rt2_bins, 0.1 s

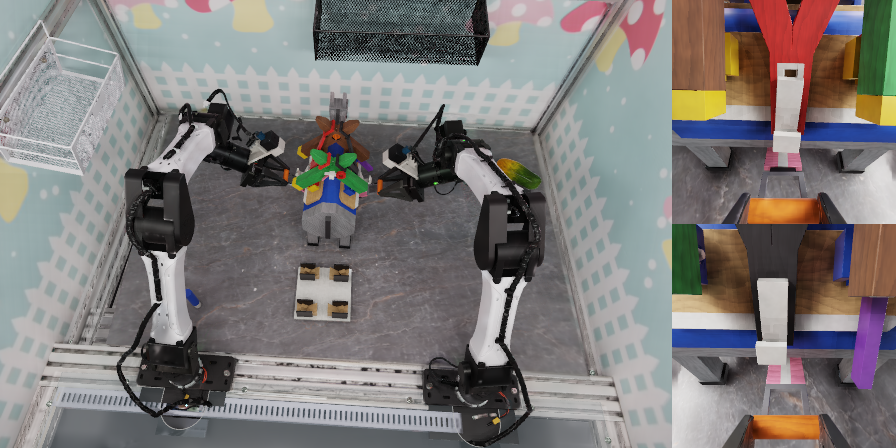R 430 -105 127, 1 87 -50, 100 -1 0, 37. L 433 137 143, -1 -87 -49, -100 1 0, 37. Camera -145 -12 944, 49 2 -87, 6 -100 1

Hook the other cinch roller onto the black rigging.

0 128 128 128 128 128 128 255 128 128 127 128 128 128 255
